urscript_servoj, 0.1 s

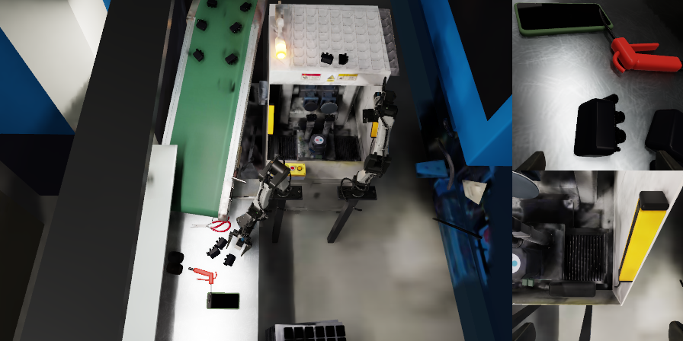R joints -13 77 98 -83 -5 -12, 279 -247 321, 48 -1 -88, 1 -100 2, 94. L joints 140 102 30 42 -6 -19, -332 449 56, -73 46 -50, 40 89 24, 77. Camera -903 368 1954, 47 -1 -88, 0 -100 1
servoj([-0.2267, 1.3439, 1.7136, -1.4485, -0.0947, -0.2134]) # right
rq_move(0) # right
servoj([2.4509, 1.7757, 0.5184, 0.7317, -0.1134, -0.3403]) # left
rq_move(45) # left

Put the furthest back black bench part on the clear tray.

servoj([2.4665, 1.9272, 0.6432, 0.8075, -0.0784, -0.3173]) # left
rq_move(44) # left
